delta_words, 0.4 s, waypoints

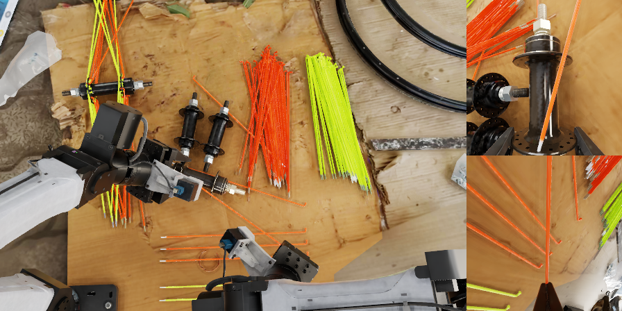R 104 747 66, 34 82 46, 49 -57 66, 2. L -101 768 224, 61 78 15, -31 41 -86, 56. Camera 802, 0 95 32, 100 0 0

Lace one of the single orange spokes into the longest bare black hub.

R left 13 down 1 away 7 tipaway 2 ccw 1 tipleft 1 close 2 L right 0 tipaway 0 close 10
